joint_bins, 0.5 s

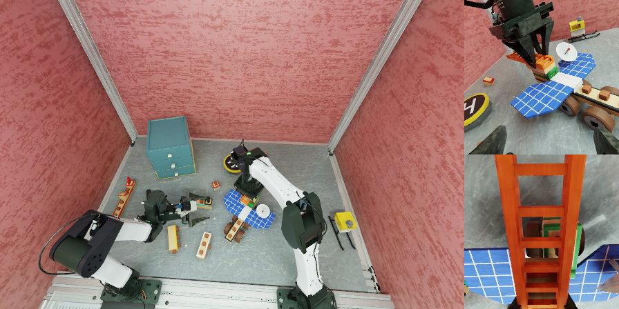R joints 32 119 109 -80 -1 63, 337 -93 125, -2 0 -100, -53 -85 1, 31. L joints -18 90 21 56 55 30, 271 73 135, 27 -95 -14, -93 -22 -29, 77. Camera -78 -48 896, 63 3 -77, 6 -100 1

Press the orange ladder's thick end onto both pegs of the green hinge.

120 127 125 128 127 121 0 128 128 128 128 128 128 210
